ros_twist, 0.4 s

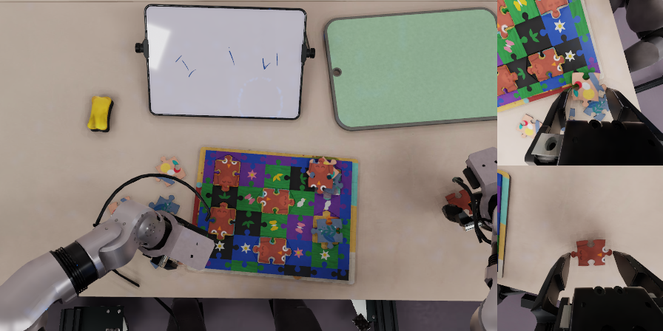R 279 -372 46, 27 9 -96, 29 -96 -1, 67. L 211 118 32, -15 -27 -95, -91 42 2, 53. Camera 151 -1 859, 24 0 -97, -2 -100 -1

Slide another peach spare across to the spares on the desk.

right_twist: {linear: {x: 0.000, y: 0.000, z: 0.000}, angular: {x: 0.00, y: 0.00, z: 0.00}}
right_gripper: {position: 0.061}
left_twist: {linear: {x: -0.006, y: 0.100, z: -0.004}, angular: {x: 0.00, y: -0.01, z: -0.24}}
left_gripper: {position: 0.047}
